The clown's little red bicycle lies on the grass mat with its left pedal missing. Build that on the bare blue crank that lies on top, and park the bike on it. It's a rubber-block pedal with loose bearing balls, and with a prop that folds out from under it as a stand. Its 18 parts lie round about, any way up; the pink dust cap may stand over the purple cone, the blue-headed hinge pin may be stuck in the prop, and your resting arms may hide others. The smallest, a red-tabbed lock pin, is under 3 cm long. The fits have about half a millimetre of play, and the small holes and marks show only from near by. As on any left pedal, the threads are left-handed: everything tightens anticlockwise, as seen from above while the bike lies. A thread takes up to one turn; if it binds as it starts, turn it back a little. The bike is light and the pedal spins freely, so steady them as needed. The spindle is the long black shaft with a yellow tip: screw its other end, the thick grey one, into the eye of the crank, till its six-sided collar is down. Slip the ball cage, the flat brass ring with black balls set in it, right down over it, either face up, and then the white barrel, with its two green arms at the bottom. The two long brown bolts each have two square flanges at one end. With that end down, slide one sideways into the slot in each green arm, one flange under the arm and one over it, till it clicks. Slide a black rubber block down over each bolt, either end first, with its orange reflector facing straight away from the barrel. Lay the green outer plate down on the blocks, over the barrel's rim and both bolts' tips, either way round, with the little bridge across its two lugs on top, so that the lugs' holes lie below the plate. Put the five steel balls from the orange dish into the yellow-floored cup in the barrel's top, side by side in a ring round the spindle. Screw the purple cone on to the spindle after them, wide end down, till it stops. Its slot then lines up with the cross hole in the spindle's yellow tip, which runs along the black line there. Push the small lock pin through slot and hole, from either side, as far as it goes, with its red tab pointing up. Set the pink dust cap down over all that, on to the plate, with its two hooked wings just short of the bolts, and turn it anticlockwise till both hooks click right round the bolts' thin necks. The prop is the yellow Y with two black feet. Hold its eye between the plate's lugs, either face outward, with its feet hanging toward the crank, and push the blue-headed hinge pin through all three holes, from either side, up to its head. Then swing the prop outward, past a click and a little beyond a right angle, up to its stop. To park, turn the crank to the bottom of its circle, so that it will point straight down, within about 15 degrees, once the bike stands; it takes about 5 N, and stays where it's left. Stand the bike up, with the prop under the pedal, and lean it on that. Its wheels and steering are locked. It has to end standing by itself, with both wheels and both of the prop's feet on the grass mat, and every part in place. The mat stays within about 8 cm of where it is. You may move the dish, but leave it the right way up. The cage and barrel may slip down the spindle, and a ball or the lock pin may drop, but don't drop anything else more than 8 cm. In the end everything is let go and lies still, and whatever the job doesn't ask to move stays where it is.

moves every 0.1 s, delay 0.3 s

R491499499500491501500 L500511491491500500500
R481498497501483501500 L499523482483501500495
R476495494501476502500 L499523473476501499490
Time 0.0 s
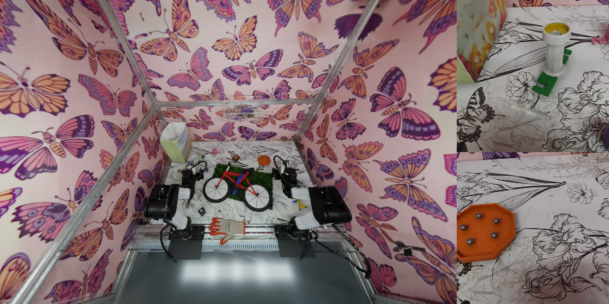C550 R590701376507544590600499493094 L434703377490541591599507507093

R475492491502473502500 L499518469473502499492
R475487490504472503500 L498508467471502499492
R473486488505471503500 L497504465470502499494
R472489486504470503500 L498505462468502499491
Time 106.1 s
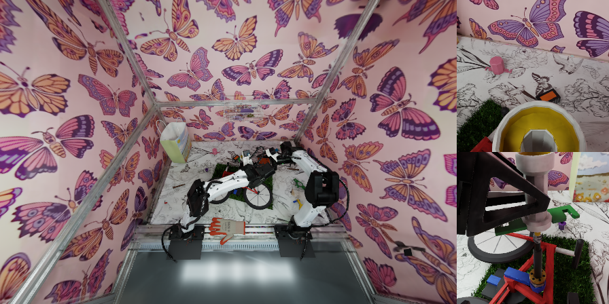C550 R545663362403523498498499600094 L519659363473537589596501528022

L500503501500500499490
L501504501500500498490
L500507502
L500511502
L500515501
L500515500
L500513500
L500511500
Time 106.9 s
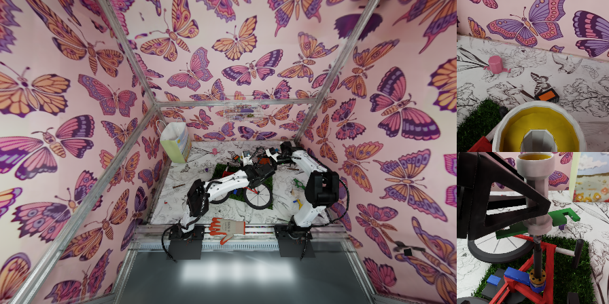C550 R545663362403523498498500600094 L519660363474537589596500528022

L500509500
L500508500499500498490
L499509500
L499509500
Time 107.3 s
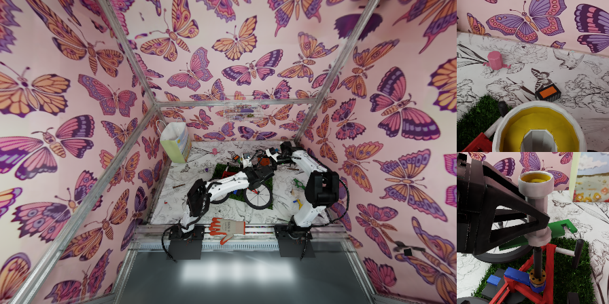C550 R545663362403523498498500600094 L519664363473537589596501528022

L499509500
L499508500
L499508499
L499508499
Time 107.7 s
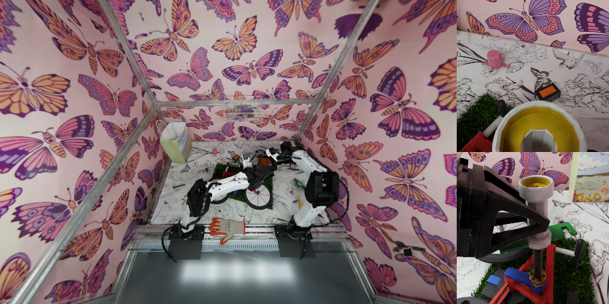C550 R545663362403523498498500600094 L519665363474537589596500528022

L499508499
L499507499497501499490
L499507499496501500490
L500507499496501500490
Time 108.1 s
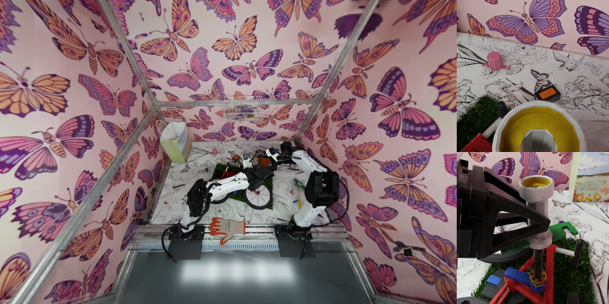C550 R545663362403523498498500600094 L519665364473535590596500529022

L500506499497501500490
L500506499497501500490
L500506500497501500490
L500506500497501501490
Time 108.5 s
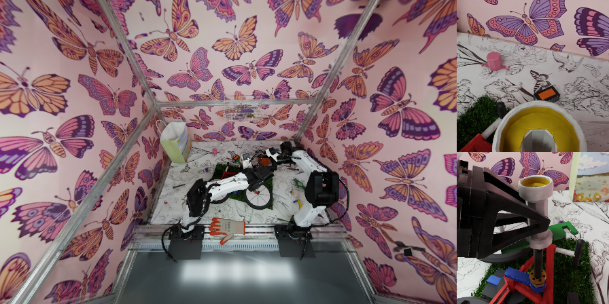C550 R545663362403523498498500600094 L519665364473535590596498529022

L500506500497501501490
L500506499
L500505499
L500505499
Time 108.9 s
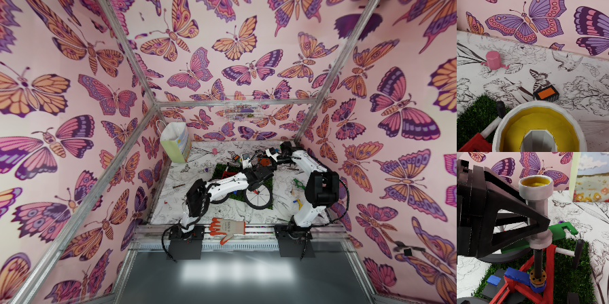C550 R545663362403523498498500600094 L519665364474536590596498529022

L500505499
L500505499
L500503499
L500500499
L500497499
L501494499
L501494499
L500494500
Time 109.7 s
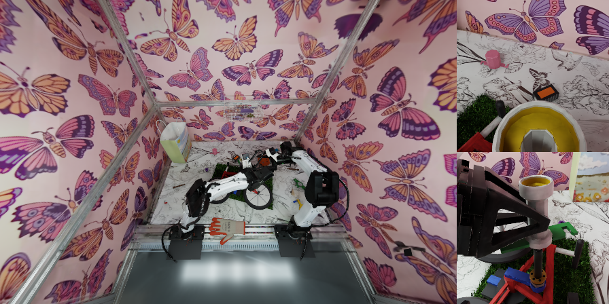C550 R545663362403523498498500600094 L519665364474536589596498529022

L500494500
L501494500
L501494499
L501494500
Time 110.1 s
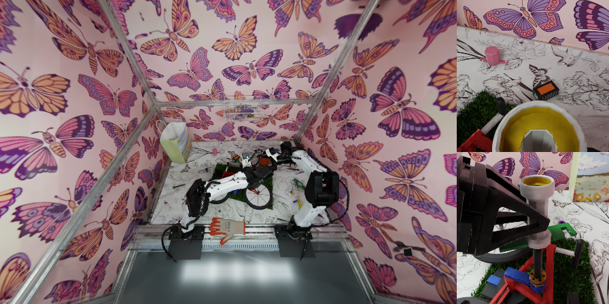C550 R545663362403523498498500600094 L519665363475539588596498528022

L500494500502499502490
L501495500503499502490
L501495500503499501490
L500495500503499500490
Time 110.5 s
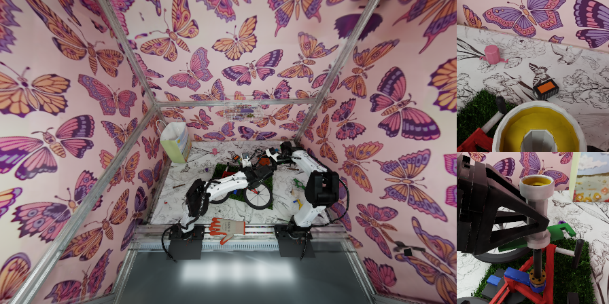C550 R545663362403523498498500600094 L519665363475540588596499528022

L500495501503499500490
L500495501503499500490
L500496501503499500490
L499496501
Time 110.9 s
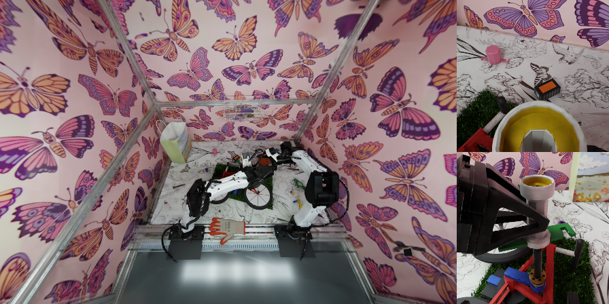C550 R545663362403523498498500600094 L519665363475541588596500528022

L499496501
L500496501
L500496501
L500496500
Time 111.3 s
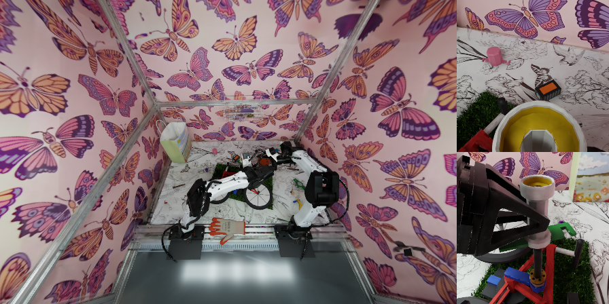C550 R545663362403523498498500600094 L519665363474540588596501528022

L500496500
L500496499501500500490
L500496499
L500497499501500501490
L501497499
L501496500
L501496500
L501495500
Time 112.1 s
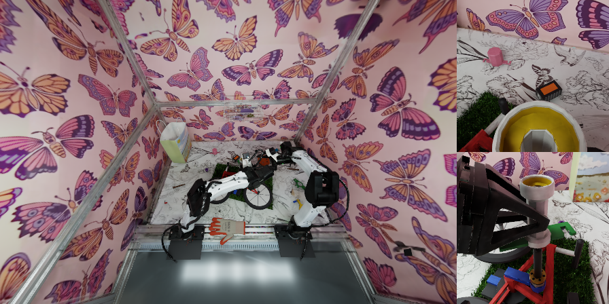C550 R545663362403523498498500600094 L519665363473539588596501528022

L501495500
L501495500
L500496500
L500497500
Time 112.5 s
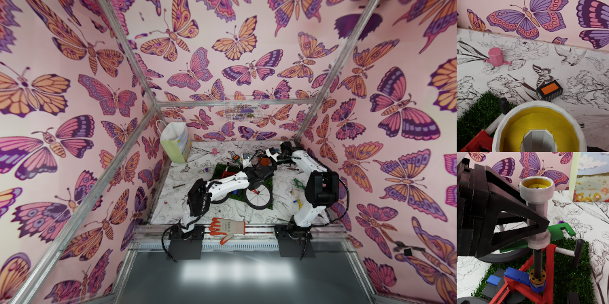C550 R545663362403523498498500600094 L519665363473539588596502528022

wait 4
L499502500
L499504500
L499507500
L498510500
L498509500
L498507500
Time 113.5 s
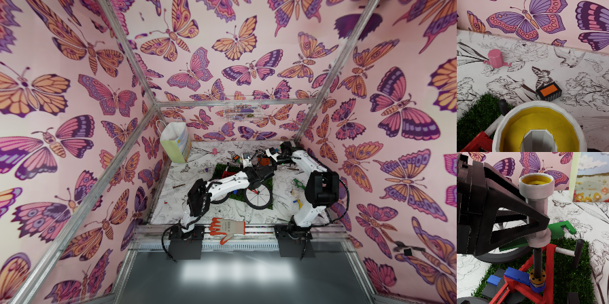C550 R545663362403523498498500600094 L519665363473538588596501529022

L499507499
L499508499
L499508499
L499507499
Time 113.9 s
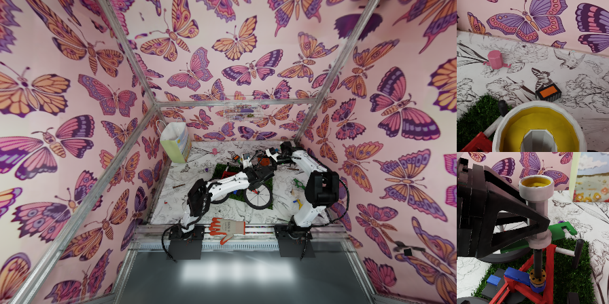C550 R545663362403523498498500600094 L519665363473537589596501529022

L500507498497501500490
L500507498496501500490
L500507498496501500490
L501507498497501500490
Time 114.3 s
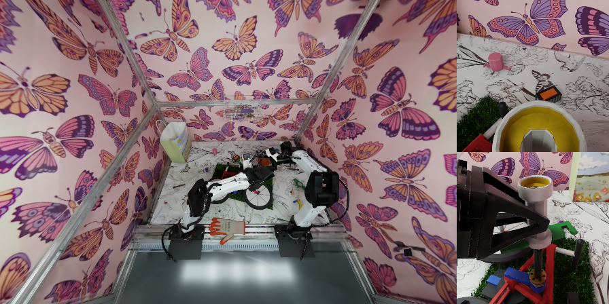C550 R545663362403523498498500600094 L519665363473535590596501529022

L501506499497501500490
L500506499
L501506499
L500505499
L501505499
L500505499
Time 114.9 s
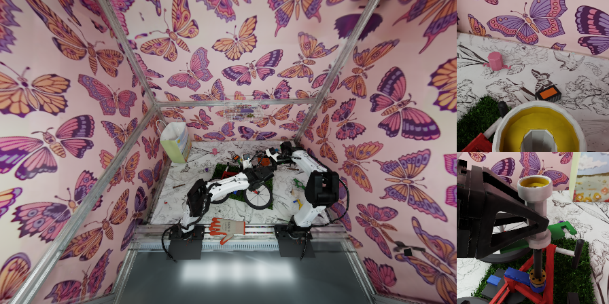C550 R545663362403523498498500600094 L519665363473535589596500529022

L500505499
L500505499
L500505499
L500505499
L500505500
L500505499
L500505500
L500504500
L501502500
L501499500
L501496499
L501494499
L501494500
L501494501
L501494501
L501494501
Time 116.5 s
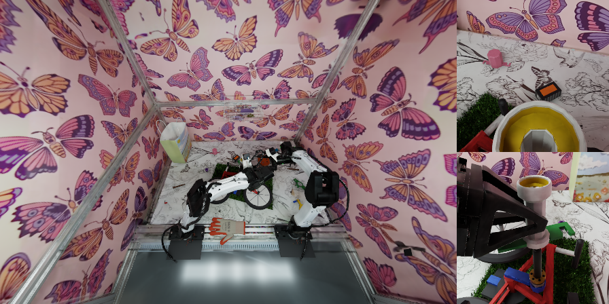C550 R545663362403523498498500600094 L519665363474538589596501528022

L501494501
L501494501
L500494502503499500490
L500495502503499500490
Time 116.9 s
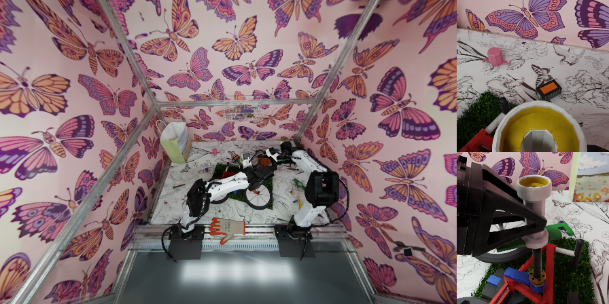C550 R545663362403523498498500600094 L519665363474539588596502528022

L500495502503499500490
L500495502503499500490
L500496502503499499490
L500496502503499499490
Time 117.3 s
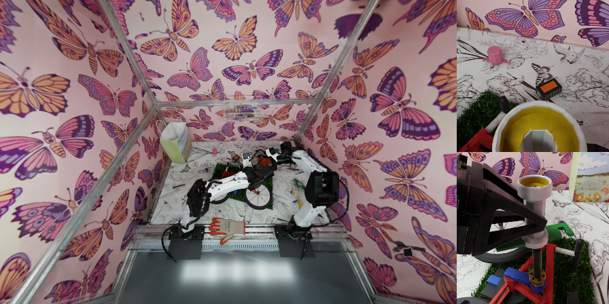C550 R545663362403523498498500600094 L519665363474540588596502527022

L500496501503499499490
L500496501
L500496501
L499496501
L499496501
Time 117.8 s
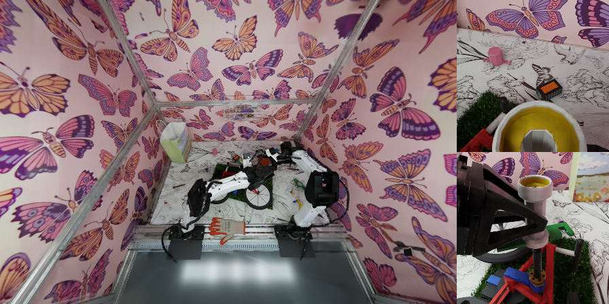C550 R545663362403523498498500600094 L519665363474540588596502528022

L499496501
L499496501
L499497501
L499497501
L499497500
L499498500
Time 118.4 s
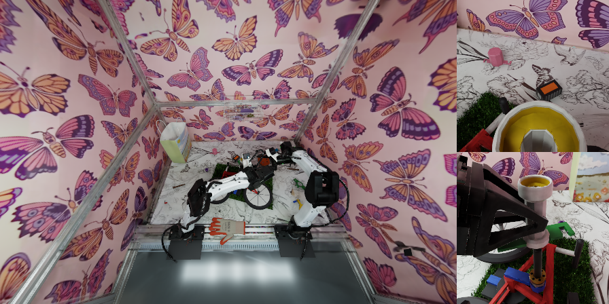C550 R545663362403523498498500600094 L519665363473539588596502528022

hold
hold
hold
hold
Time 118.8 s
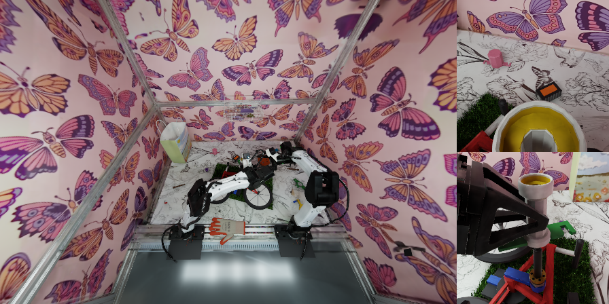C550 R545663362403523498498500600094 L519665363473538589596501528022

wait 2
L499498500
L499498501
L498498501
L498498501
L498498501
L498498501
L498498501
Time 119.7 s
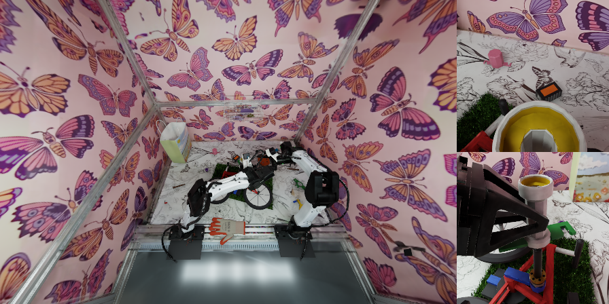C550 R545663362403523498498500600094 L519665363473538589596501529022

L499498500
L499497500
L499496500
L499496500
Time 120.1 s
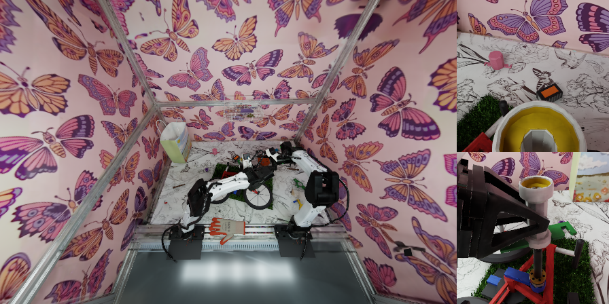C550 R545663362403523498498500600094 L519665363473537589596502529022

L499496500
L499496500
L499497500
L499497500
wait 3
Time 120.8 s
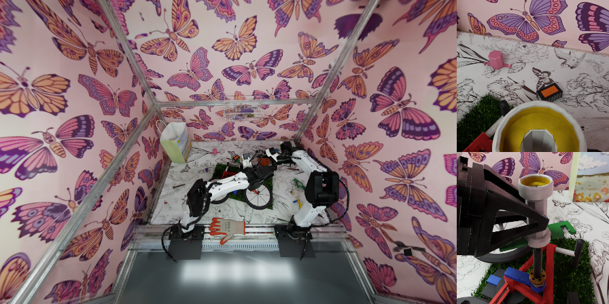C550 R545663362403523498498500600094 L519665363473537589596502528022

hold
hold
hold
L500502501
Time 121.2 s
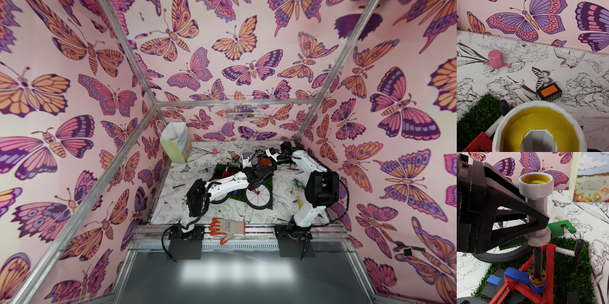C550 R545663362403523498498500600094 L519665363474538589596501528022

L501505501
L501507501
L501510501
L501510500
L500509500
L501506500
L501506500
L501505500
L501505500
